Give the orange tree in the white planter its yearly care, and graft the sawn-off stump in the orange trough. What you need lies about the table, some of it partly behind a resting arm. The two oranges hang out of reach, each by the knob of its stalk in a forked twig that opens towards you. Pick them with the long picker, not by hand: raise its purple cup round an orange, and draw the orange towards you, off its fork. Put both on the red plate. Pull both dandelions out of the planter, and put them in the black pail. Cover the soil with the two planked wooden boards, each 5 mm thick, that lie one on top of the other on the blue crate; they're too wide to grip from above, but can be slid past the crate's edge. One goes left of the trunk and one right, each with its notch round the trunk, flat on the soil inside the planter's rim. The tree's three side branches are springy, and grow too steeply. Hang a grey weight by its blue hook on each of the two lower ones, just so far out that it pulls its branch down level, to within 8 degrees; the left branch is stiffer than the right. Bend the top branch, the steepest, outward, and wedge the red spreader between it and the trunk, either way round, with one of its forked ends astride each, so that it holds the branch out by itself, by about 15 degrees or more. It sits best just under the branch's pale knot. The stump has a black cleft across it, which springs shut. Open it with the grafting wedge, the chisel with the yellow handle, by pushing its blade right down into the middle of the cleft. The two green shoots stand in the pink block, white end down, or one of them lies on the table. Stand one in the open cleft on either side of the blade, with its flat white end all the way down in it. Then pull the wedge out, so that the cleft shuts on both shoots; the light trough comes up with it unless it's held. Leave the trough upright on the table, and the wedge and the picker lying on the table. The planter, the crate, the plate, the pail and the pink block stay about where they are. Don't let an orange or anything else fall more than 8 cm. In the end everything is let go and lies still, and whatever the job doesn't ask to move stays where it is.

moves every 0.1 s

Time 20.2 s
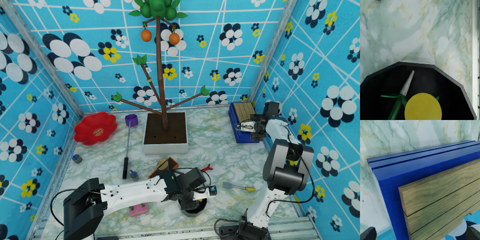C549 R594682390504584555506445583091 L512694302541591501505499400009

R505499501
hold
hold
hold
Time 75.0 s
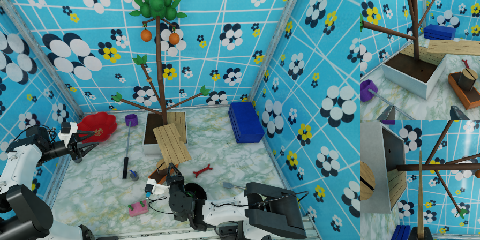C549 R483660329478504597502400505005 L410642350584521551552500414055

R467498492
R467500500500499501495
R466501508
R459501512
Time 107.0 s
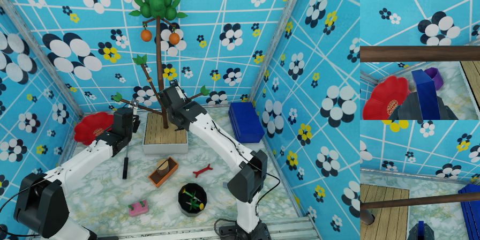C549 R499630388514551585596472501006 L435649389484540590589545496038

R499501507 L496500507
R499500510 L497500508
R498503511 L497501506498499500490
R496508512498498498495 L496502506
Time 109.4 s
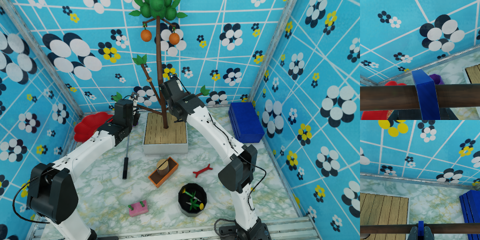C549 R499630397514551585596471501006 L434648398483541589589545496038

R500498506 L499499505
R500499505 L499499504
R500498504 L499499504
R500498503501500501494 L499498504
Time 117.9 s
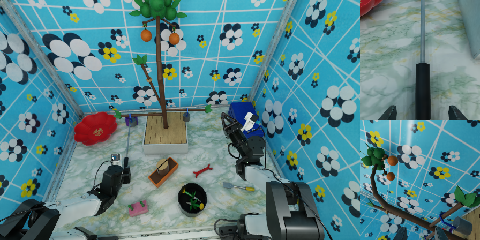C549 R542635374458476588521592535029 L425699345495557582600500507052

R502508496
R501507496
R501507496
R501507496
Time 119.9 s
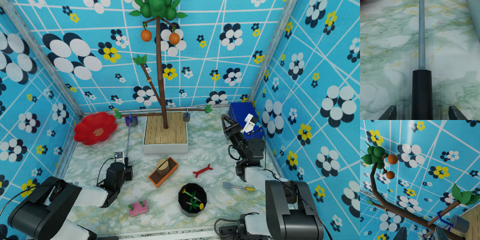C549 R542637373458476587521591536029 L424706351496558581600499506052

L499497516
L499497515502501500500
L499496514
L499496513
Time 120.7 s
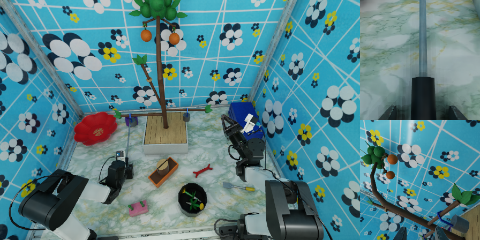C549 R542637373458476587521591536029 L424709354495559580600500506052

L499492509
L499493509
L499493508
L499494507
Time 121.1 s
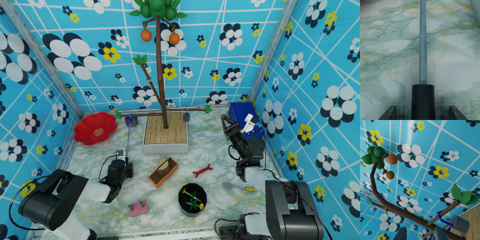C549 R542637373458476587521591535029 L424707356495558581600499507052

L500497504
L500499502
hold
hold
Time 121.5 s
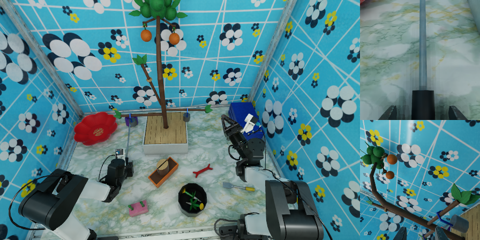C549 R542637373458476587521591535029 L424707357495557582600499506052

hold
hold
L500500500499500500460
L500500500500500500460
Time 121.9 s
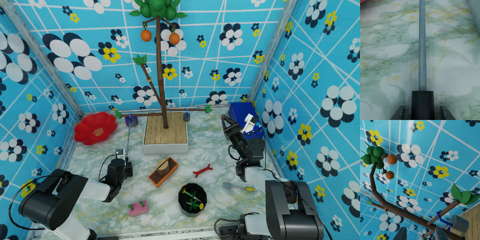C549 R542637373458476587521591535029 L424707357496557582600499506027

L500500499499500500466
L500501498499500500481
L500501499499500500481
L500501499499500500481
L497497494497501501490
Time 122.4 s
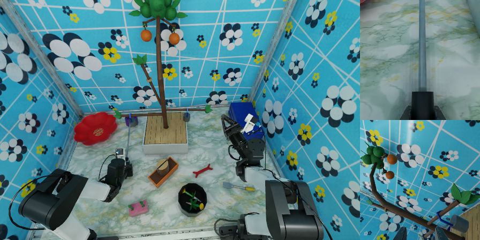C549 R542637373458476587521591535029 L424707357496557582600499506020

L494493491495501502490
L489476492499500502490
L486461495503499501490
L473455500508494502490
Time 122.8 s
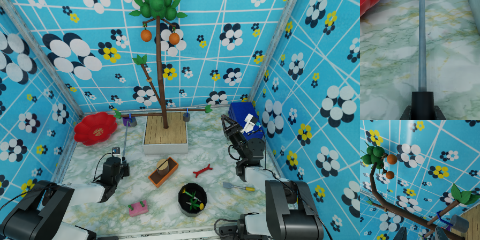C549 R542637373458476587521591535029 L420700355494559581600500507020

L463454504511489502490
L457457508512487502490
L456456509512487503490
L467447511511492503490
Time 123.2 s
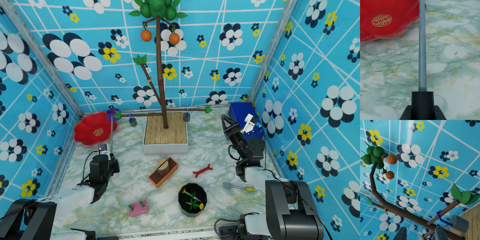C549 R542637373458476587521591535029 L407692355484554582598501519020

L478435514511498503490
L489421518513504503490
L496416519514507502490
L501414519515509502490
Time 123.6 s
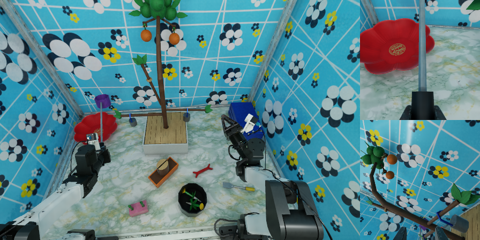C549 R542637373458476587521591535029 L402671361483545587598501519020

L504414519516510502490
L516417521516512502490
L527417524517514502490
L538432524515515501490
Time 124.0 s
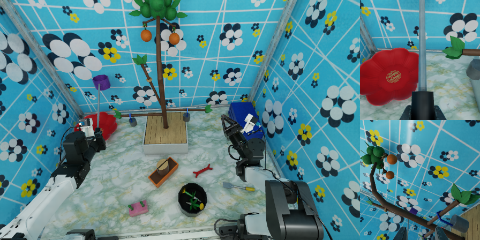C549 R542637373458476587521591535029 L405650367491535593599500510020

L544448524512516500490
L546464522509516500490
L546472521507516500490
L546470521509515500490
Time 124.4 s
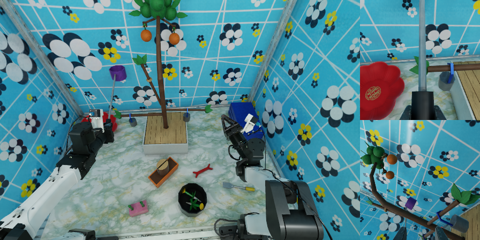C549 R542637373458476587521591535029 L418646373505534594600499495020

L547466521510515499490
L535466516511511499490
L534464516511510499490
L535463518512510498490
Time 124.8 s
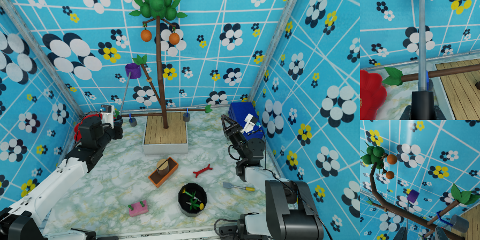C549 R542637373458476587521591535029 L429644378516535592599499484020

L539461520512511498490
L533464515512510498490
L528462512510508498490
L525458511509507498490
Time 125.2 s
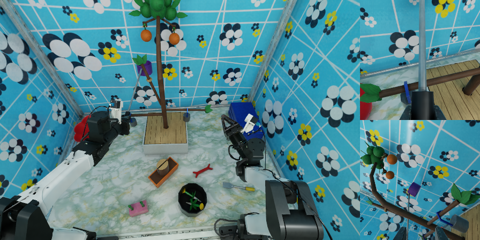C549 R542637373458476587521591535029 L437642382523534591597499476020

L521451510510505498490
L517449507510503498490
L511455504510502498490
L509461504510501498490
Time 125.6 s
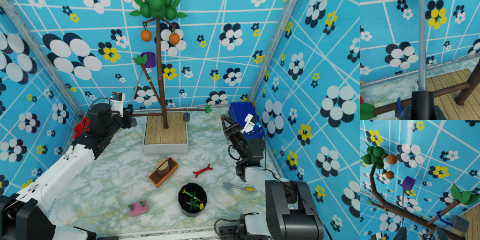C549 R542637373458476587521591535029 L441634384526531591596499473020

L507470503509501498490
L506475502508501498490
L506476502508501498490
L506474502508501498490
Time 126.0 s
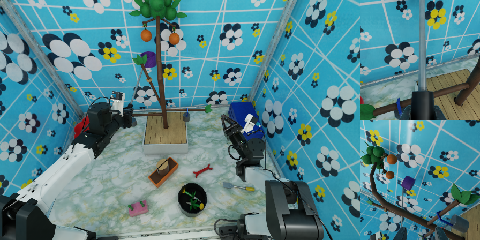C549 R542637373458476587521591535029 L441634384526532591596499473020

L506473503509501498490
L506472503509501498490
L505474502509501498490
L503478502508501498490
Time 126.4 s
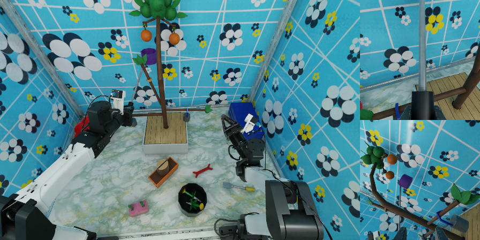C549 R542637373458476587521591535029 L443630384527529592596499472020

L501485502506500499490
L500490501504500499490
L500493500
L500496500
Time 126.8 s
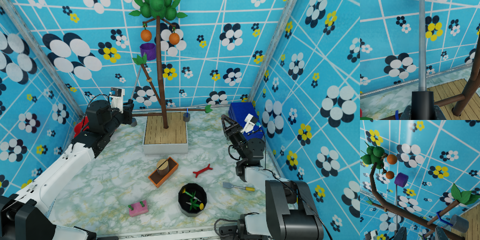C549 R542637373458476587521591535029 L443627385528525593596499472020

L500498499
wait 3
L500498499
L500497499499500501490
L500493499
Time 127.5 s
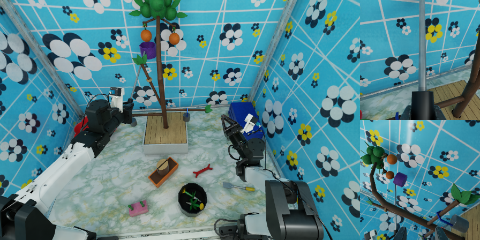C549 R542637373458476587521591535029 L443626385528523593596499471020

L500493499
L499494498497500501490
L499496498495500502490
L499495497494500502490
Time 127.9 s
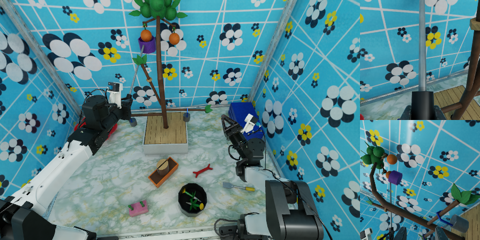C549 R542637373458476587521591535029 L443619385528521594596500471020

L499494498494500502490
L499495499494499502490
L500496500494500502490
L500500501494500502490
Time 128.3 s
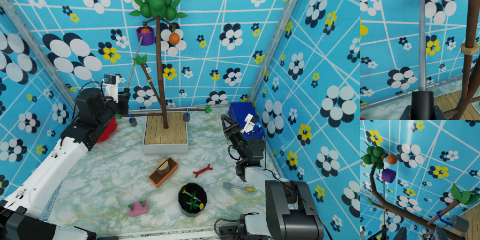C549 R542637373458476587521591535029 L443611384528520594596500471020

L500502503495499501490
L500505503496499501490
L500504503497499501490
L499506503497499501490
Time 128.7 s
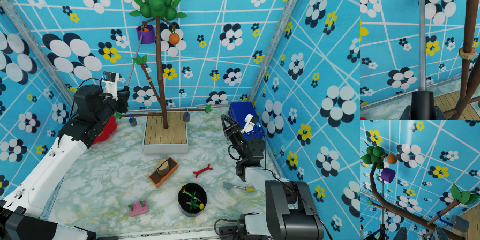C549 R542637373458476587521591535029 L443609384528521593596500471020

L499507503
L499508504
L499508504
L499508504
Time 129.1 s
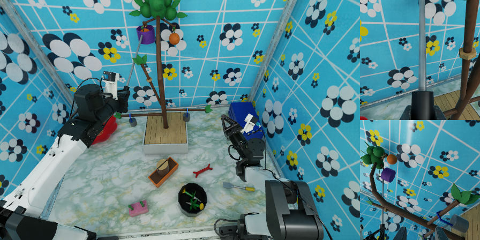C549 R542637373458476587521591535029 L443609384528522593596500471020

L499507503
L498506500498502500490
L497504496498505500490
L494502494499505500490
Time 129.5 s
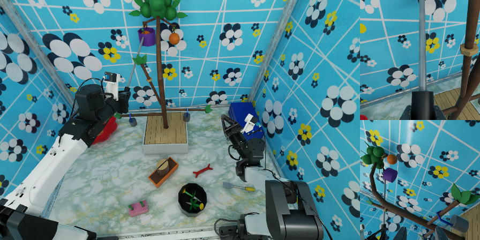C549 R542637373458476587521591535029 L443611384529524593595500470020

L491500492500505500490
L490499492500503500490
L492499491
L496499490
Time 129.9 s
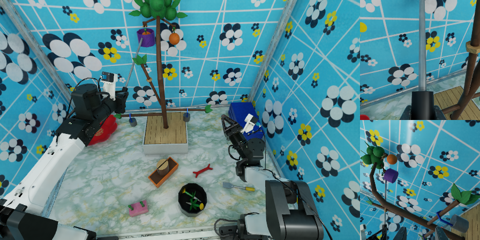C549 R542637373458476587521591535029 L441611385530525592595500469020

L498498490
L498498490
L497498490
L497499492
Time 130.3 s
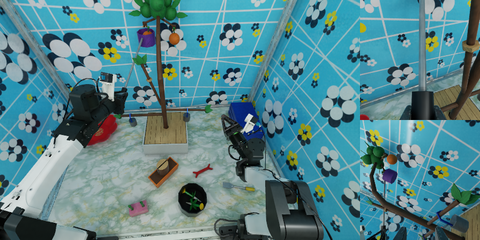C549 R542637373458476587521591535029 L441610383532524592595500467020

L498500496
L500503496500503500490
L500505495499506501490
L498503491500508501490
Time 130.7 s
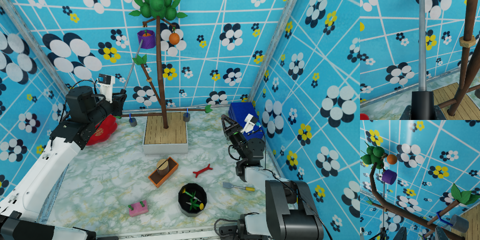C549 R542637373458476587521591535029 L440611381535525590593500464020

L496498488500510500490
L495496486501510500490
L495496486501510500490
L495500487500508501490
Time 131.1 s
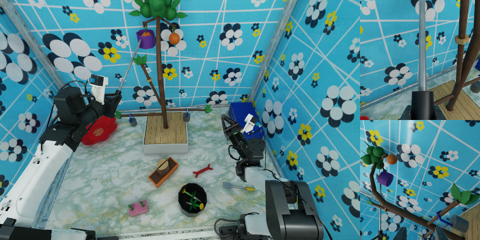C549 R542637373458476587521591535029 L436609378541523588591500458020

L495503490499507501490
L496504492498506501490
L498505495498505500490
L498505496498504500490
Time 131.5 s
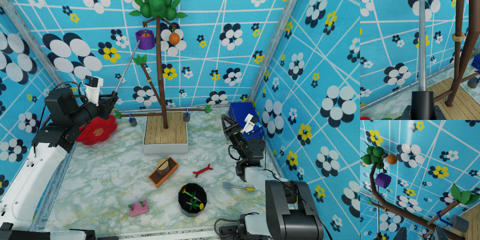C549 R542637373458476587521591535029 L433609376545523586589500454020

L498504496498503500490
L496504496
L496503497
L497503497
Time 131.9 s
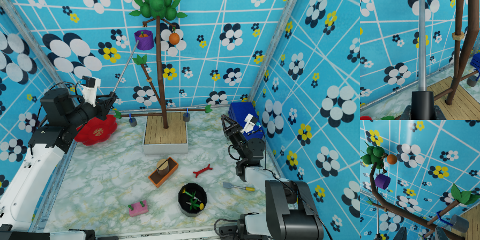C549 R542637373458476587521591535029 L432608375546523586588500453020

L499504499
L500505499
L501505500
L501504500
